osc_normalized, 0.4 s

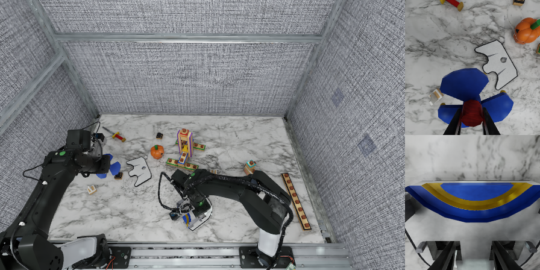R 173 -45 26, 0 0 -100, 85 53 0, 44. L 289 322 177, 47 0 -89, 0 -100 0, 24. Camera -128 -60 869, 64 -1 -77, 0 -100 1

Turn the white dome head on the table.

[-0.001, 0.002, 0.036, -0.001, 0.000, 0.016, 1.00, 0.000, 0.000, 0.000, 0.000, 0.000, 0.000, 1.00]
